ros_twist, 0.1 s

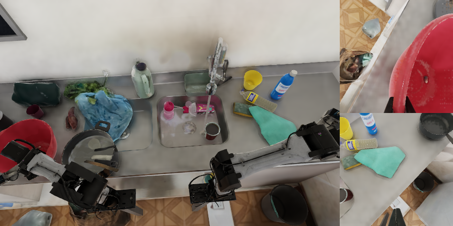R 110 -530 348, 47 -46 -76, -70 -71 0, 0. L 132 560 158, 8 62 -78, 80 43 42, 13. Camera -129 -40 988, 51 -2 -86, -7 -100 -2

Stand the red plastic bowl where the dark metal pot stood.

right_twist: {linear: {x: 0.000, y: 0.000, z: 0.000}, angular: {x: 0.00, y: 0.00, z: 0.00}}
right_gripper: {position: 0.000}
left_twist: {linear: {x: -0.003, y: -0.002, z: -0.031}, angular: {x: 0.00, y: 0.00, z: 0.00}}
left_gripper: {position: 0.000}
